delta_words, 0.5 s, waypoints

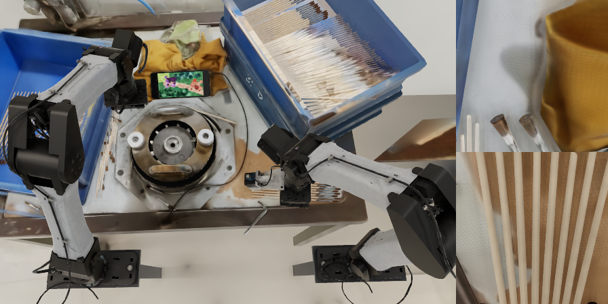R 160 863 209, 7 100 -1, 6 1 100, 67. L -259 855 439, -12 99 12, 98 11 14, 36. Camera 877, 0 94 34, 100 0 0

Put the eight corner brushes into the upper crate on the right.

R down 2 near 1 tipaway 0 close 23 L right 2 down 4 near 2 tipaway 0 close 20
